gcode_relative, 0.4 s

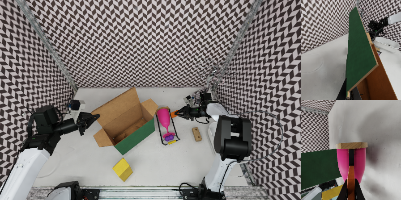R 411 -212 111, 24 84 -48, 5 -51 -86, 9. L 290 198 278, 54 -80 -24, -80 -58 14, 4. Camera -42 -53 797, 64 0 -77, 0 -100 -1

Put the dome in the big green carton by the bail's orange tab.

T1 G91 G1 X0.9 Y-5.7 Z5.9 A0.0 B-0.2 C0.0 S2.6
T2 G91 G1 X0.0 Y0.2 Z0.1 A0.0 B0.0 C0.0 S0.0
